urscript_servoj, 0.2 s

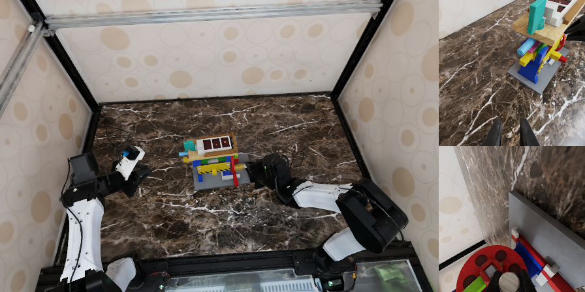R joints 33 89 31 24 2 106, 338 -94 76, 71 42 -56, -60 -4 -80, 15. L joints 16 62 47 -40 50 48, 278 252 201, 57 -63 -53, -74 -67 0, 19. Camera -113 46 927, 54 -4 -84, -7 -100 0
servoj([0.5774, 1.5453, 0.5463, 0.4109, 0.0338, 1.8525]) # right
rq_move(214) # right
servoj([0.2785, 1.0830, 0.8260, -0.7039, 0.8727, 0.8326]) # left
rq_move(203) # left

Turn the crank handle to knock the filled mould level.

servoj([0.5642, 1.5720, 0.5813, 0.5036, 0.0376, 1.8381]) # right
rq_move(220) # right
rq_move(204) # left
